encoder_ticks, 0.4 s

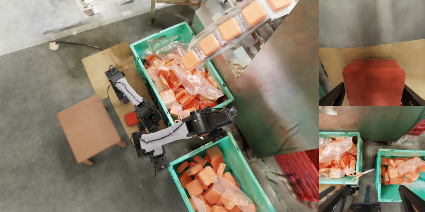R joints -13 77 99 -84 -4 -11, 277 -275 653, 48 -1 -88, -1 -100 1, 92. L joints -79 166 53 33 -2 20, 60 -32 34, 7 -15 -99, -98 16 -10, 92. Camera -36 -352 1662, 13 25 -96, 88 -48 0
1904,2919,3178,1095,1997,1921,92,1144,3936,2646,2426,2022,2271,92

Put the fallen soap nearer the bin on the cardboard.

1904,2919,3178,1095,1997,1921,92,1182,3950,2679,2378,2086,2302,92
